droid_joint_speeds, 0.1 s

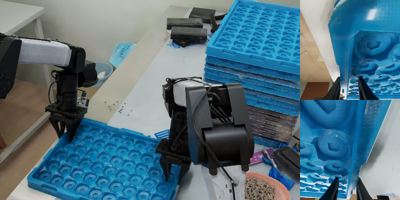R joints 29 130 100 -75 -8 26, 312 -108 29, -28 1 -96, 3 -100 -2, 30. L joints -10 132 102 -80 4 -11, 351 235 27, -34 -1 -94, 3 -100 1, 30. Camera -246 -252 727, 74 28 -61, 35 -94 0

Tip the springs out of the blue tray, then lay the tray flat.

[0.02, -0.03, -0.04, 0.04, 0.01, 0.01, 0.68, -0.02, -0.01, -0.03, 0.02, -0.01, -0.02, 0.68]
